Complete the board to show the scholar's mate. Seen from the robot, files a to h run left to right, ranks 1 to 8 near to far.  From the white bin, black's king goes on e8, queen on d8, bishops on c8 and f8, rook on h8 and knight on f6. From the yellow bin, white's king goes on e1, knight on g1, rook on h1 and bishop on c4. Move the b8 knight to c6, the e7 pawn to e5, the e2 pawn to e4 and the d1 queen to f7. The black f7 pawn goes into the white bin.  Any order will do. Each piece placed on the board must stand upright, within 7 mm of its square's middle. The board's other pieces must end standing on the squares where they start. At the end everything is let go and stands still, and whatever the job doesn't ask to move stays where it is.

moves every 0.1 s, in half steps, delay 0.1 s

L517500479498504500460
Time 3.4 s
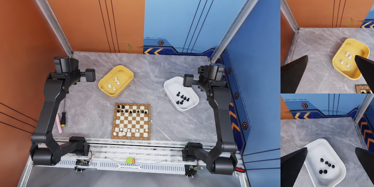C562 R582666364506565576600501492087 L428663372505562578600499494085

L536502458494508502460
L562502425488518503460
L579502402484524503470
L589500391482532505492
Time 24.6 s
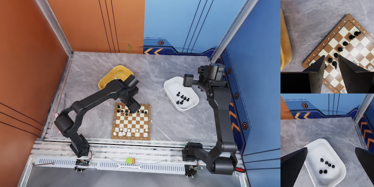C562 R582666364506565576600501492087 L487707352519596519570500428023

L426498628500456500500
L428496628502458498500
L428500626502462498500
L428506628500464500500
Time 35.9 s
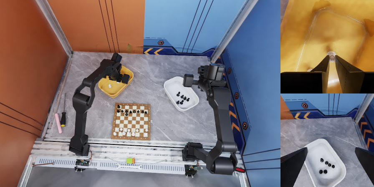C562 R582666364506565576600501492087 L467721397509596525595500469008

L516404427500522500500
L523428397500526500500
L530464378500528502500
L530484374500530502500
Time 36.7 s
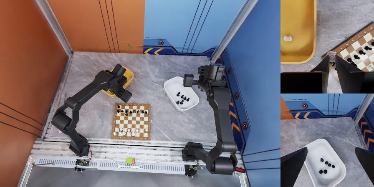C562 R582666364506565576600501492087 L477704352517596520576500434008

L532516370500530500500
L530526372500528500500
L525554397498524500500
L520576421500518500500
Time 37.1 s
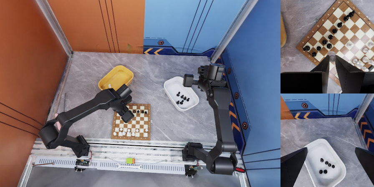C562 R582666364506565576600501492087 L483709327521596516561500421008

L510572461500510500500
L503556488
L500530502
L498512500
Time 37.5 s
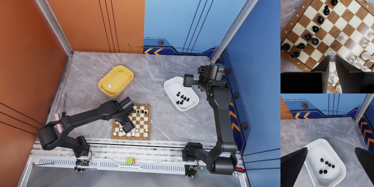C562 R582666364506565576600501492087 L484721323522596516558500418008

hold
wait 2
L500508500
L500516498
L500520500
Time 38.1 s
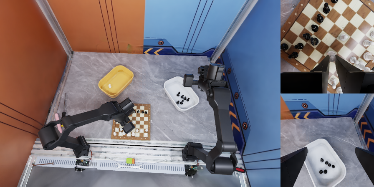C562 R582666364506565576600501492087 L484722323522596516558500418008

L500520500
L502516500
L502512500
L500508502
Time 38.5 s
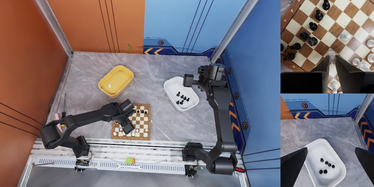C562 R582666364506565576600501492087 L484726323522596516557500418008

L500504500
L500502500500500500513
L500504500500500500513
L500502500500500500509
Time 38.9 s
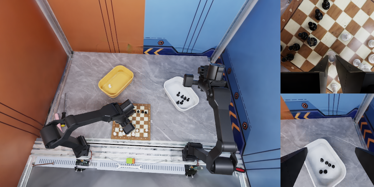C562 R582666364506565576600501492087 L484726323522596516557500418023

hold
hold
hold
hold
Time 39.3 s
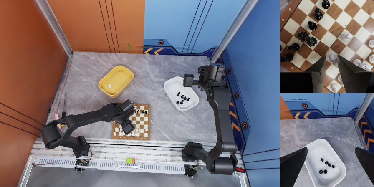C562 R582666364506565576600501492087 L484727323522596516557500418020

L500474500
L498446500
L481416529500496500500
L463404556500492500500
L446426591502490500500
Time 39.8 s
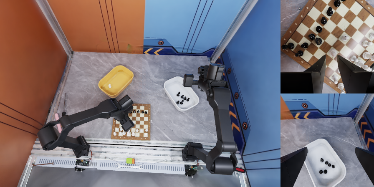C562 R582666364506565576600501492087 L481712328521596516560500420020

L435456607502488500500
L430482620500486500500
L430490622502486500500
L428496622500486500500
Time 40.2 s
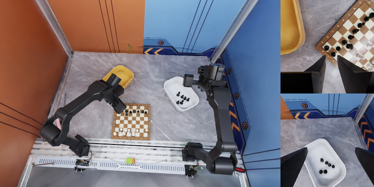C562 R582666364506565576600501492087 L467707351520596518567500426020

L430498622500486500500
L434508619500488500500
L436516621502488500500
L451544607500490500500
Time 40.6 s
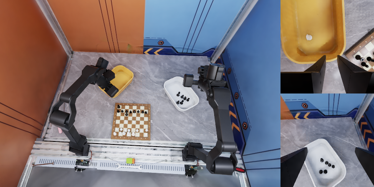C562 R582666364506565576600501492087 L454709376518596520574500432020

L469568594500490500500
L491570557
L503558528
L506530508
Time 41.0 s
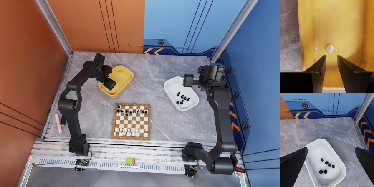C562 R582666364506565576600501492087 L451721388517596520576500436020

L502510502
hold
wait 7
L500510504
L502520506
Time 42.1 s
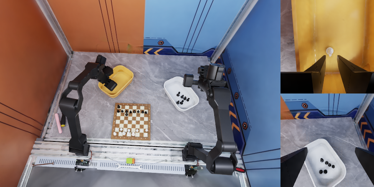C562 R582666364506565576600501492087 L451723388518596520576500435020

L504524506
L504526504
L502520504
L502518504
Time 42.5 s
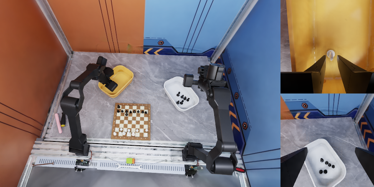C562 R582666364506565576600501492087 L452728389518596521576500435020

L502510502
L500508500
L500506500500500502479
L502504500500500502479
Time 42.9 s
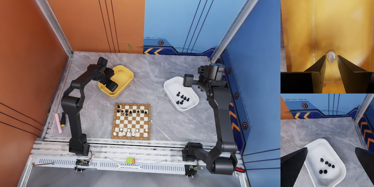C562 R582666364506565576600501492087 L452729390518596521576500435007

L502502500500500500492
hold
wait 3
L498474498
L498446496
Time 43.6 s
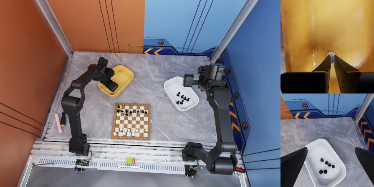C562 R582666364506565576600501492087 L452729390517596521576500436004

L515412475500510500496
L530390452500518500496
L554414421502526500496
L569444396502530500496
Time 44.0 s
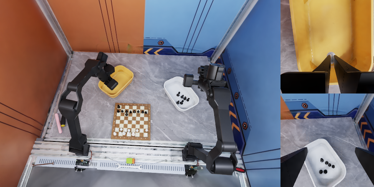C562 R582666364506565576600501492087 L457710381519596519570500428004

L578478382500534500496
L578492382500536500496
L576500382500538500496
L578500382500538500496
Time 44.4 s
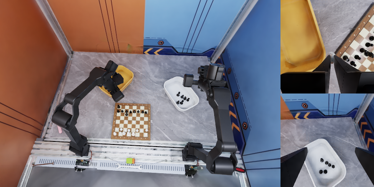C562 R582666364506565576600501492087 L472707357523596513550500413004

L578500382500538500496
L578500382500540500496
L578500380500538500496
L578500380500536500496
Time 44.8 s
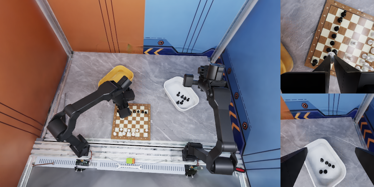C562 R582666364506565576600501492087 L488707333526596506524500403004

L578502382500534498496
L578506382500532498496
L573524390500526498496
L567542401500522500496
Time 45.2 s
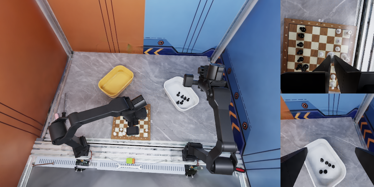C562 R582666364506565576600501492087 L503709310527596500502500400004

L539552442500514500496
L517552477500508500496
L504532500
L504510500
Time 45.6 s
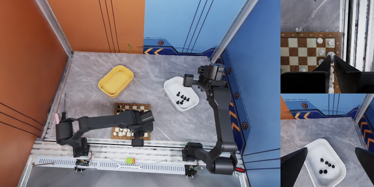C562 R582666364506565576600501492087 L508719302526596499496500400004

hold
hold
L500512500
L500524500
L502530500
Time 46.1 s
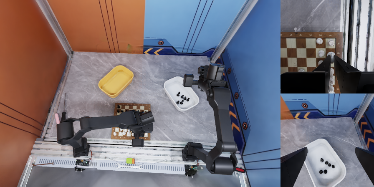C562 R582666364506565576600501492087 L508721302527596499496500400004

L502528500
L502524500
L500518500
L500512500
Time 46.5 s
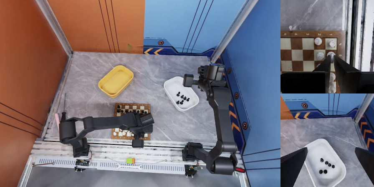C562 R582666364506565576600501492087 L508726302527596499496500400004

L500508500
L502504500500500500514
L500502500500500500513
L500504498500500500512
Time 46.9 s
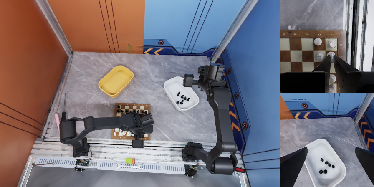C562 R582666364506565576600501492087 L508727302526596499495500400020

L500500500
hold
hold
hold
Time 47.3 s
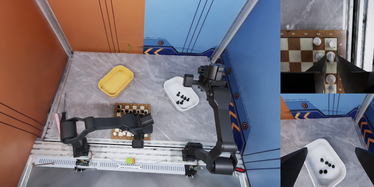C562 R582666364506565576600501492087 L508727302527596499495500400017

L500474500
L500446498
R476500491498496500460 L498402500500492496500
R449502482494492500460 L492376500500486496500
R410502466488484501460 L484362509500472492500
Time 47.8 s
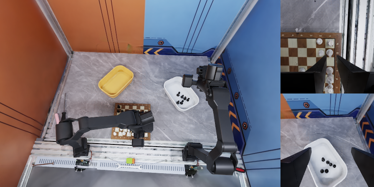C562 R577666363503566575600501495051 L508710302528596500500500400017

R386500456482478501471 L475364517499462488500
R369500450478470499493 L452380536501454486500
R369502450476466497500 L432392549503450486500
R369502450474462495500 L411426566505446486500
